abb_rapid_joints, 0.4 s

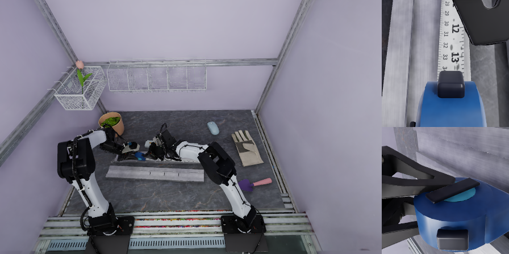R joints 47 128 90 -2 -37 67, 320 183 92, -1 86 -51, -6 -51 -86, 0. L joints 10 114 75 -59 44 108, 339 246 56, 1 -71 -71, -100 3 -5, 28. Camera -123 -58 877, 63 -1 -77, -1 -100 0
T_ROB_R: MoveAbsJ [46.8,127.6,89.6,-1.6,-36.6,67.1], vmax, fine, tool0;
T_ROB_R: g_MoveTo 0.0;
T_ROB_L: MoveAbsJ [10.3,114.1,74.6,-59.4,43.8,107.9], vmax, fine, tool0;
T_ROB_L: g_MoveTo 28.1;

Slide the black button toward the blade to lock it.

T_ROB_R: MoveAbsJ [47.4,127.9,91.3,1.1,-35.5,67.4], vmax, fine, tool0;
T_ROB_L: MoveAbsJ [11.8,115.5,76.4,-63.5,42.1,109.8], vmax, fine, tool0;
T_ROB_L: g_MoveTo 0.0;
